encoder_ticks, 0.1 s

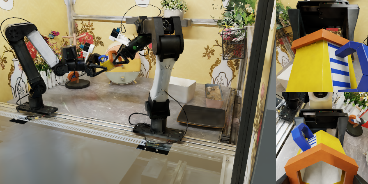R joints 34 69 63 -45 -44 -61, 186 -40 263, -1 83 -56, 93 21 30, 79. L joints -39 74 14 66 40 15, 186 18 224, 19 -98 7, -92 -20 -32, 68. Camera -887 -568 528, 87 34 -34, 37 -93 0
2435,2836,2770,1540,1547,1356,79,1601,2892,2206,2796,2503,2219,68

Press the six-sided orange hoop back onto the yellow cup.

2456,2829,2758,1561,1566,1381,68,1605,2896,2207,2804,2520,2217,57
